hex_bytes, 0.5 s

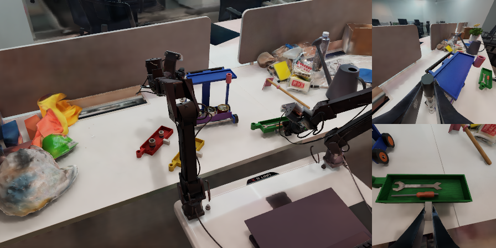R 428 883 1140, -19 70 69, 96 -2 28, 12. L -17 663 1237, 53 21 82, 84 -2 -54, 20. Camera 930, 0 60 80, 100 0 0

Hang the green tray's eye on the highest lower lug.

9C25AF7838268057ECFFF9348117D97E280A80EF28
